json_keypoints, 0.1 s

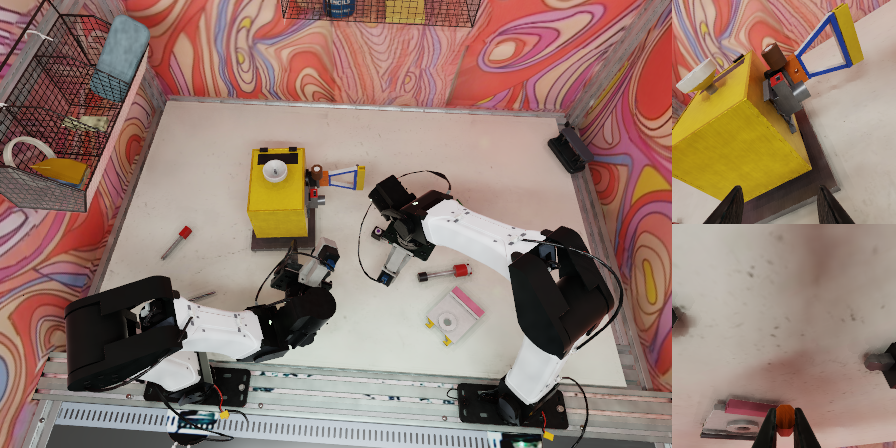R 322 -116 44, 33 -15 -93, 50 87 3, 11. L 255 113 113, 98 5 -19, -5 -85 -53, 46. Camera -87 24 853, 48 3 -88, 6 -100 0
{"right": {"points": [282.6, -98.0, 155.8, 314.3, -129.8, 43.5, 329.8, -102.8, 44.5]}, "left": {"points": [137.1, 106.7, 135.7, 253.1, 85.1, 95.9, 256.6, 141.4, 130.8]}}

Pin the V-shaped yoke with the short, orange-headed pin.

{"right": {"points": [289.3, -85.5, 194.1, 333.9, -98.3, 83.0, 343.8, -81.3, 86.9]}, "left": {"points": [137.9, 114.7, 128.8, 254.6, 101.0, 87.6, 255.6, 154.9, 125.8]}}
